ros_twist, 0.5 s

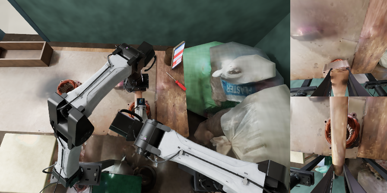R 192 46 113, 27 15 -95, 7 -99 -14, 24. L 365 57 98, -3 -8 -100, 5 -100 8, 33. Camera 105 15 702, 36 2 -93, 5 -100 0

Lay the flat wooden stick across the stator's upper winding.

right_twist: {linear: {x: 0.000, y: -0.003, z: -0.034}, angular: {x: 0.00, y: 0.00, z: 0.00}}
right_gripper: {position: 0.000}
left_twist: {linear: {x: 0.000, y: -0.003, z: -0.034}, angular: {x: 0.00, y: 0.00, z: 0.00}}
left_gripper: {position: 0.000}
